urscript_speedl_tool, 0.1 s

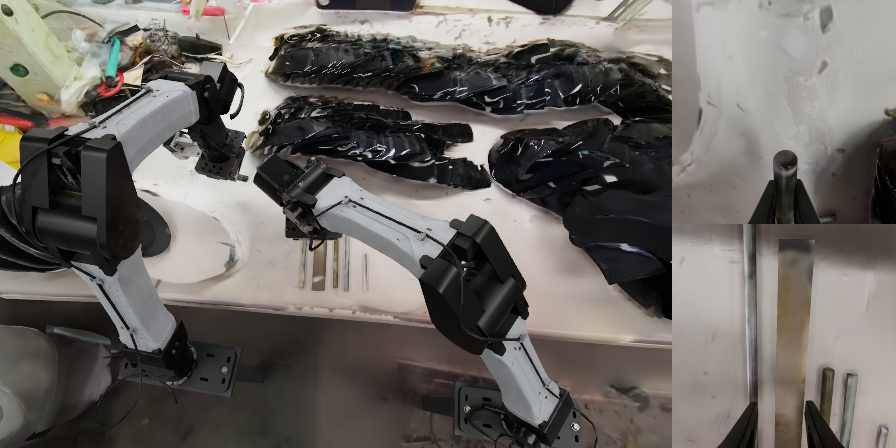R -48 691 299, -1 97 24, 100 1 0, 36. L -224 664 411, 1 100 3, 28 -3 96, 14. Camera 733, -1 91 41, 100 1 0

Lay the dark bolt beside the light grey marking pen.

speedl(in_tool([-0.021, 0.125, -0.045, 0.04, -0.01, -0.03]), a=5) # right
rq_move(119) # right
speedl(in_tool([-0.145, -0.031, 0.008, 0.03, 0.03, 0.52]), a=5) # left
rq_move(255) # left
